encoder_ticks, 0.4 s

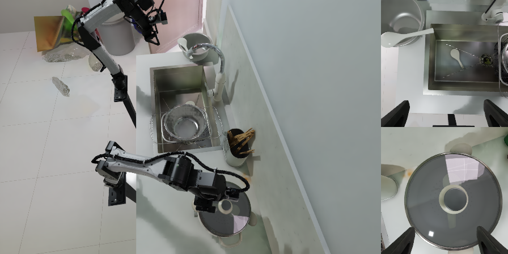R joints -23 111 121 -69 -2 -2, 435 -489 491, 49 -17 -85, -34 -94 -1, 79. L joints 13 78 99 -83 6 11, 281 358 539, 49 0 -87, 2 -100 1, 94. Camera 324 -612 1245, 7 49 -87, 99 -14 0
1787,3307,3423,1266,2028,2021,79,2201,2930,3172,1106,2120,2168,94

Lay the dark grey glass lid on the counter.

1782,3320,3451,1276,2044,2046,79,2201,2930,3172,1106,2120,2168,94
